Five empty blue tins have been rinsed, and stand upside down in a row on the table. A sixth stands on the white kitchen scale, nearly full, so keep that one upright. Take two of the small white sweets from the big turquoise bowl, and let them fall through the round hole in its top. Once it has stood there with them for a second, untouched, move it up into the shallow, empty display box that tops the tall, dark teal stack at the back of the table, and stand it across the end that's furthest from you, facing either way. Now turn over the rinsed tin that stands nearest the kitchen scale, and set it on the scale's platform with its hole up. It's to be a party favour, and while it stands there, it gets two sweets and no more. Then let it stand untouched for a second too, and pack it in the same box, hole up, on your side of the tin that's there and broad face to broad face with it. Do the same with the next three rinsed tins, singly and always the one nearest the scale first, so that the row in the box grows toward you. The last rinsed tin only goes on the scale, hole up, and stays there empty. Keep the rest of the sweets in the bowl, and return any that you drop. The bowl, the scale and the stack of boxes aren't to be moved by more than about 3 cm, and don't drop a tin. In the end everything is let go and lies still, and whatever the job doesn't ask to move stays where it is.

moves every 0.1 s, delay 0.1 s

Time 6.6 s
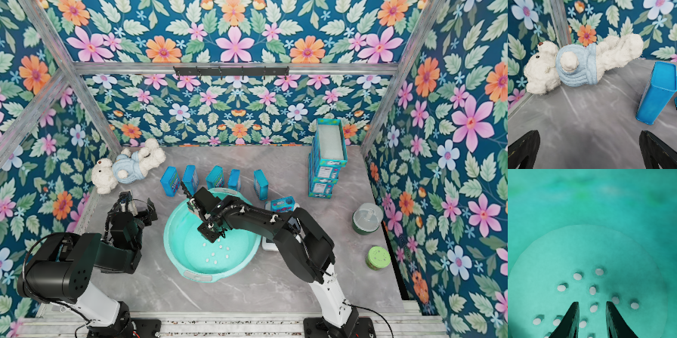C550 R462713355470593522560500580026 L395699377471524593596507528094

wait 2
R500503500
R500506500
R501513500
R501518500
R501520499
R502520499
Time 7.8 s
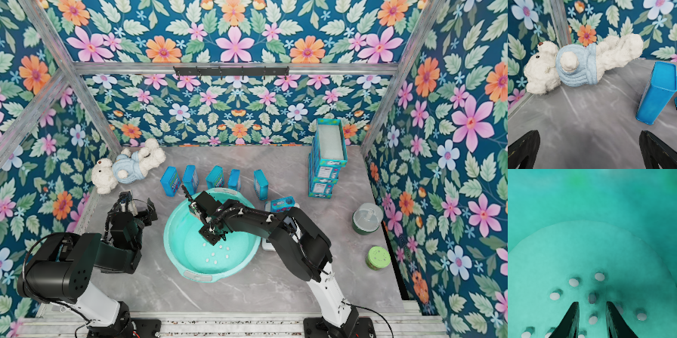C550 R462719356470593522560500580026 L395699377471524593596507528094

R501514499
R502514499
R502512498
R502510498
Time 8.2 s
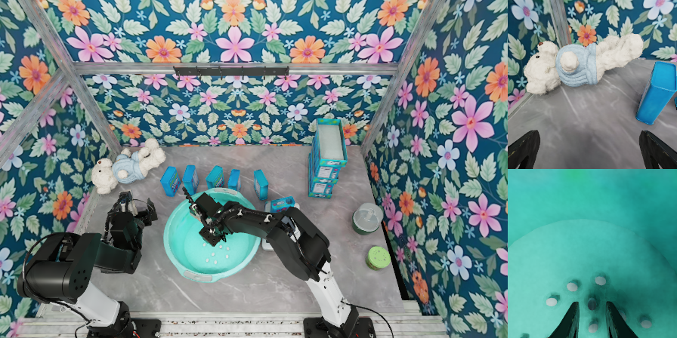C550 R462721356470593523560500580026 L395699377471524593596507528094

R502508498
R502506498
R503507498
R503507498
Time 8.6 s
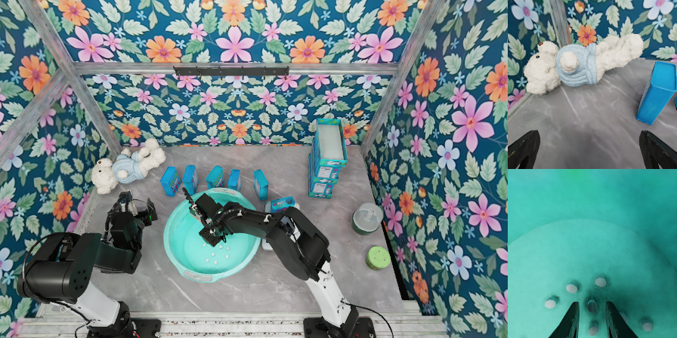C550 R462722356470593523560500580026 L395699377471524593596507528094

R502505498
R501503499
hold
hold
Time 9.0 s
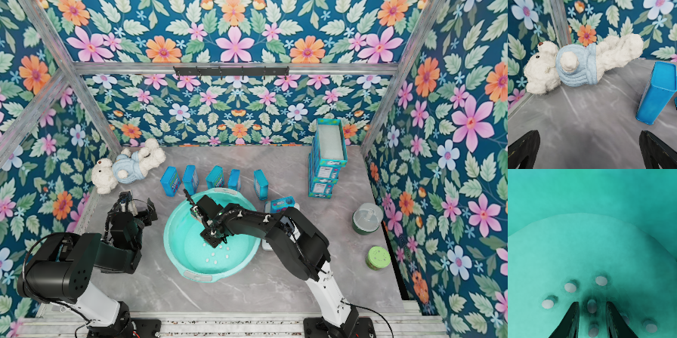C550 R462723355470593523560500580026 L395699377471524593596507528094

hold
hold
hold
R500500500500501500479
R500500500500501500479
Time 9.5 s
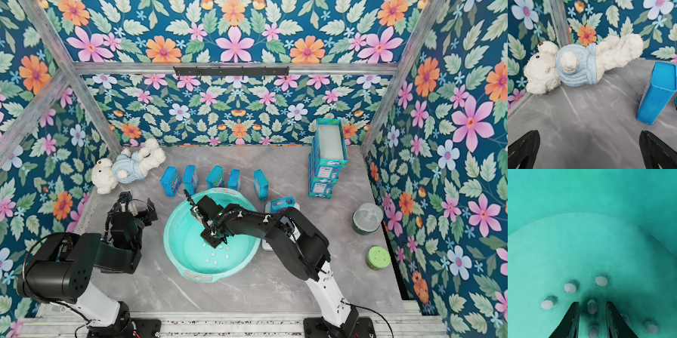C550 R462723355470593523560500580020 L395699377471524593596507528094

R500500500500501500492
hold
R500495499
R500491498501502501500
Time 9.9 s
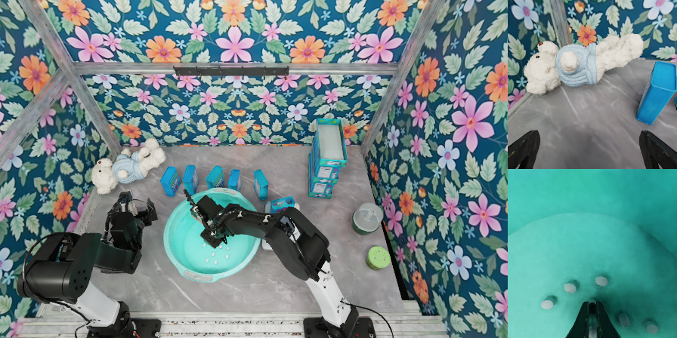C550 R462723355470593523560500580008 L395699377471524593596507528094

R506478501502505501500
R513465504503509502500
R524447506505512503500
R532431510507514505500
R541425515508516506500
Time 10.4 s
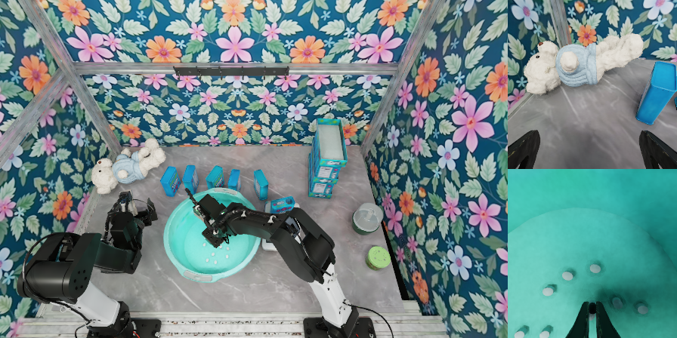C550 R466718355471592525565500576008 L395699377471524593596507528094

R546429516508516505500
R553439514506516503500
R556447511505515502500
R560452510505515502500
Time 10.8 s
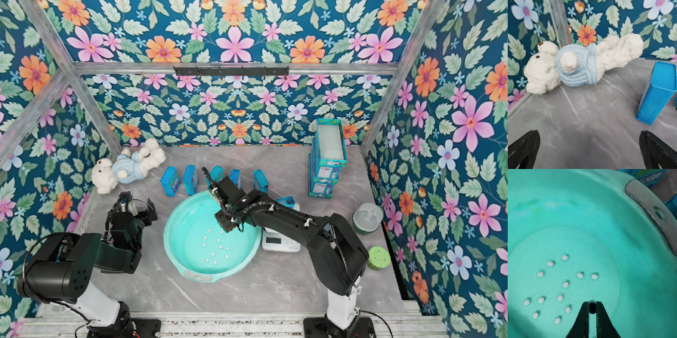C550 R478697361469588537576500565008 L395699377471524593596507528094

R561454511505515502500
R557460510505513502500
R551467509505512502500
R547474506504510501500
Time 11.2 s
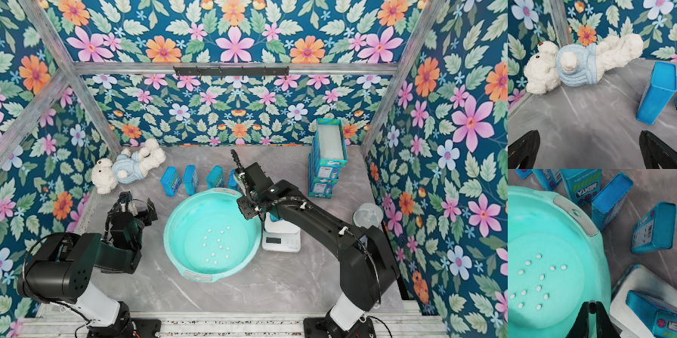C550 R496685366473585545585500552008 L395699377471524593596507528094

R545480506504509501500
R545482506505508502500
R545483506505507502500
R542487507506506503500
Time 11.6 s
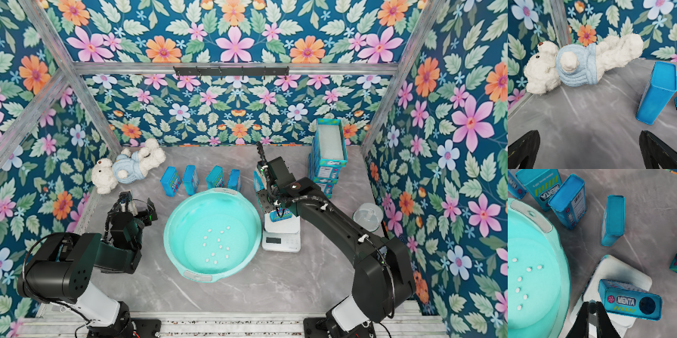C550 R512682369479584550591499541008 L395699377471524593596507528094

R535490509507504503500
R528493508507503503500
R516491507507501503500
R510491506507500503500
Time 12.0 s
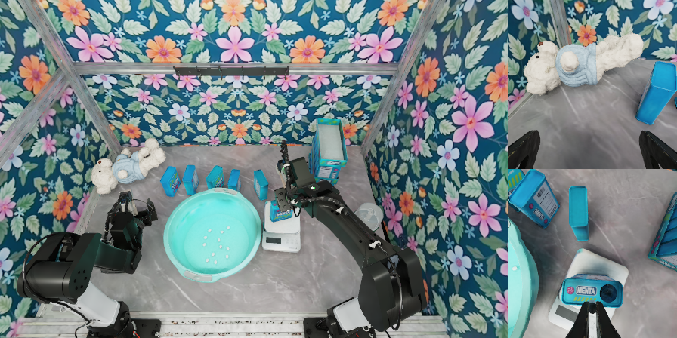C550 R525684371482583552594499533008 L395699377471524593596507528094

R506492505508499503500
R507493505507499503500
R506493505507500503500
R504490506507500503500
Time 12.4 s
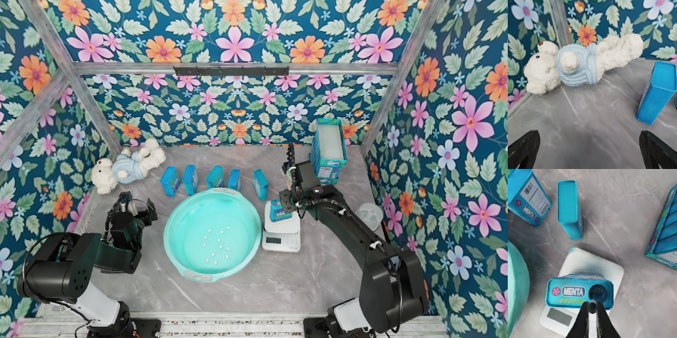C550 R529687372482583553595500531008 L395699377471524593596507528094

R502488505507499502500
R500488504507499502500
R499490504507499502500
R499493503506499502500
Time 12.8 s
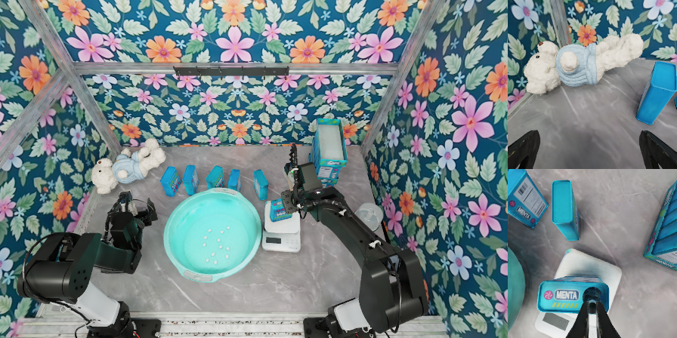C550 R529689373482582555595500531008 L395699377471524593596507528094

R499491503506499502500
R499488503506499502500
R499486504506499501500
R499485503505499501500
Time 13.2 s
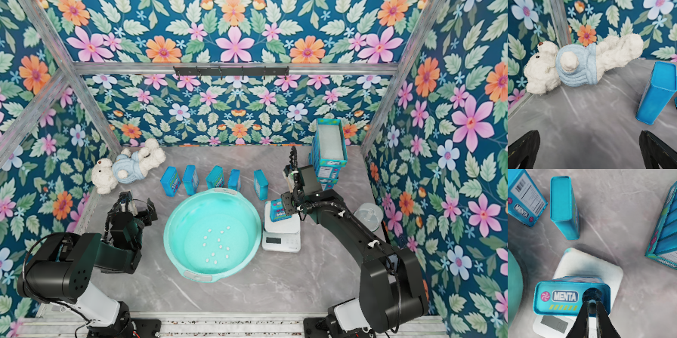C550 R529690373482582555595500531008 L395699377471524593596507528094

R500485503505499501500
R500485503505499501500
R500486503505499501500
R499489502504499501500
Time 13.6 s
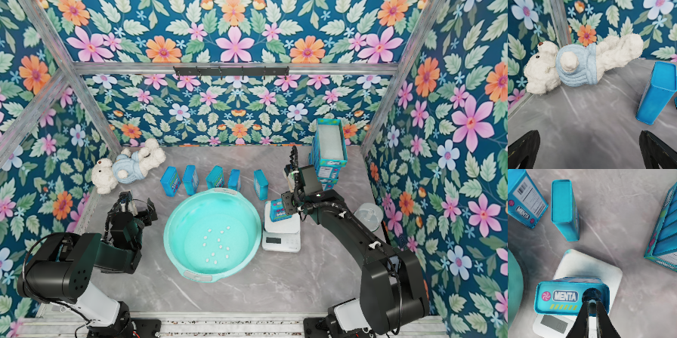C550 R529689373482581556595500531008 L395699377471524593596507528094

R499494502
R499498501
hold
hold
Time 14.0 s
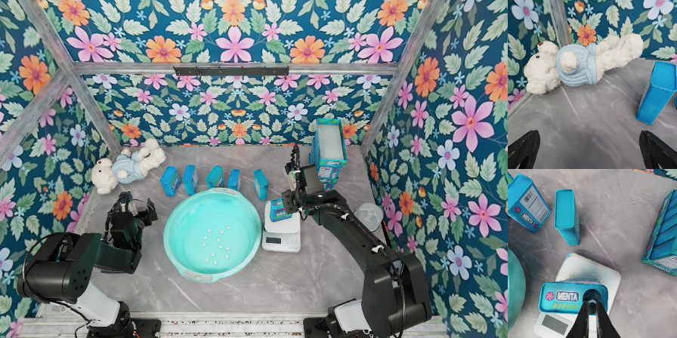C550 R529687373481579558595500532008 L395699377471524593596507528094

R500500501500500500524
R500499501500500500524
R500499501500500500516
hold
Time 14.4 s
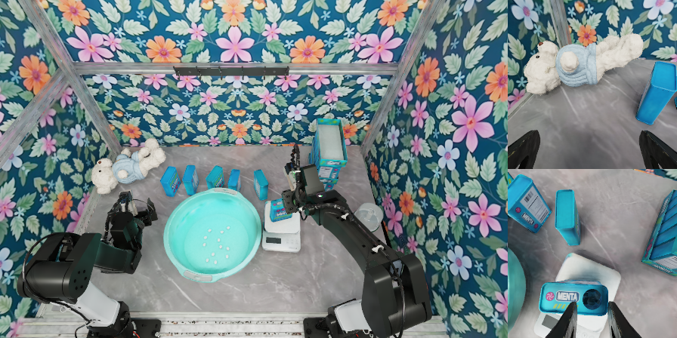C550 R529687373480579558595500532031 L395699377471524593596507528094

R496495499499501500500
R492490497
R480485493497502500500
R470484487494504499500
